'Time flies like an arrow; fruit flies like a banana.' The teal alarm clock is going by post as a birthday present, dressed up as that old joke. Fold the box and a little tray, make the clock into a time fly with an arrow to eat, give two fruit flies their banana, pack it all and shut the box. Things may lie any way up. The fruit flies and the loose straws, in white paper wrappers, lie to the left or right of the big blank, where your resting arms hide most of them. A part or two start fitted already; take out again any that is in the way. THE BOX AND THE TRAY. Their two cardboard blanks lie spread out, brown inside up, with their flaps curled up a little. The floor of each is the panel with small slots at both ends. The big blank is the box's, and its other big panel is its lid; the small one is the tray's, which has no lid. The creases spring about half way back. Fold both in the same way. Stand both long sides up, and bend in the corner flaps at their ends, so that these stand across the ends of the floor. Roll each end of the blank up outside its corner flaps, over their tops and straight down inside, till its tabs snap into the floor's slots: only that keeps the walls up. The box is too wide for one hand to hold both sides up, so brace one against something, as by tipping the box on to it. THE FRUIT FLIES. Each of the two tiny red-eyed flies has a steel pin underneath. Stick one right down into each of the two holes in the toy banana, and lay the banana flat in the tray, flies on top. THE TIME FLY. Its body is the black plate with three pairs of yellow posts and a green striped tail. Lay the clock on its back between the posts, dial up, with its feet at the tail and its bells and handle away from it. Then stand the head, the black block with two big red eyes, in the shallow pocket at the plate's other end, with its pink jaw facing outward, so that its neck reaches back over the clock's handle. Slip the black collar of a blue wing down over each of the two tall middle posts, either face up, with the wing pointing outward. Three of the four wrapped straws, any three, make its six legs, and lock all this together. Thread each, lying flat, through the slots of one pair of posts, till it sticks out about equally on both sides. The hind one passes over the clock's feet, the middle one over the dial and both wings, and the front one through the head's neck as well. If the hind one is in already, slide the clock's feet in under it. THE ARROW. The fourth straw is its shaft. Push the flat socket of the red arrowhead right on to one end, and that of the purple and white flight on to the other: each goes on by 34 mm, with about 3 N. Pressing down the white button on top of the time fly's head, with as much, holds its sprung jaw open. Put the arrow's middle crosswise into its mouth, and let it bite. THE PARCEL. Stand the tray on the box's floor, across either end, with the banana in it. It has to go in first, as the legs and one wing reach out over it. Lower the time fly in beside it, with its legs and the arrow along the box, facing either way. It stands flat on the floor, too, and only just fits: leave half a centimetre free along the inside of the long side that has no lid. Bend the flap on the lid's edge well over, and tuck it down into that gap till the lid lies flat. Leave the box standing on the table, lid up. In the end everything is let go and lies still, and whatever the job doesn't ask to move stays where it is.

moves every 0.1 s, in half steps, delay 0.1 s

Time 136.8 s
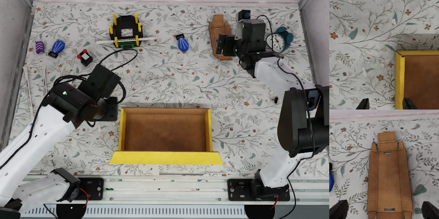C572 R560699384487566574599513506090 L456682310502596527600499496036

R501508515508496501500
R499510515506496500500
R499512513506496502500
R499510513504496501500
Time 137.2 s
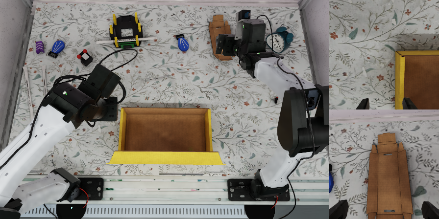C572 R560698384487565574599513506090 L456682310502596527600499496036

R499512513504496501500
R499510513504496501500
R499512513504496501500
R499510513504496501500
R499510513504496501500
R499510513504496501500
R499510513504496501500
R499512513504496501500
R500508511504496501500
R500500511506496500500
R499494508506498500500
